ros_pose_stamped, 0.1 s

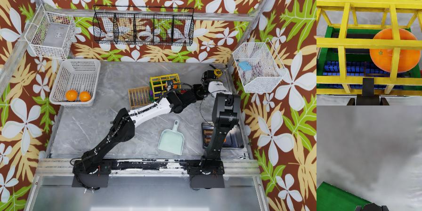R 448 -257 40, 28 44 -85, -90 -17 -39, 19. L 381 -105 145, 79 17 -59, 21 -98 -1, 23. Camera -161 -26 981, 49 -2 -87, 0 -100 2
right_pose: {position: {x: 0.4482, y: -0.2567, z: 0.0402}, orientation: {x: -0.766, y: 0.583, z: 0.021, w: 0.270}}
right_gripper: {position: 0.0189}
left_pose: {position: {x: 0.3808, y: -0.1047, z: 0.1449}, orientation: {x: -0.889, y: -0.089, z: -0.447, w: 0.052}}
left_gripper: {position: 0.0229}

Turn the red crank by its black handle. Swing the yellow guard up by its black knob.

right_pose: {position: {x: 0.4206, y: -0.2611, z: 0.0502}, orientation: {x: -0.768, y: 0.587, z: 0.038, w: 0.253}}
right_gripper: {position: 0.0145}
left_pose: {position: {x: 0.3829, y: -0.1051, z: 0.1371}, orientation: {x: -0.894, y: -0.087, z: -0.436, w: 0.047}}
left_gripper: {position: 0.0188}
